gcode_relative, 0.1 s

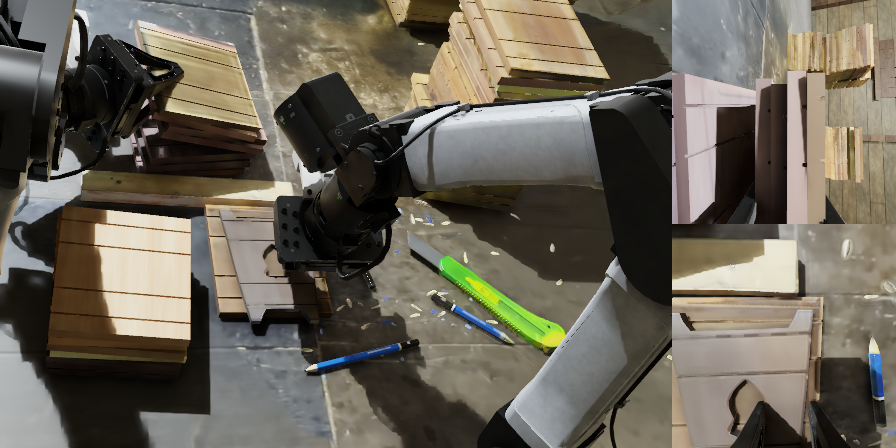R 288 -117 24, 30 -3 -95, -5 -100 1, 33. L 478 11 84, 50 -84 -22, 2 -25 97, 33. Camera -252 200 738, 59 -37 -72, -23 -93 28

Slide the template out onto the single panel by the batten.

T1 G91 G1 X0.2 Y-0.4 Z1.6 A-0.2 B-0.3 C-0.1 S43.8
T2 G91 G1 X-0.2 Y-0.1 Z-3.8 A-0.5 B-0.2 C0.7 S1.6
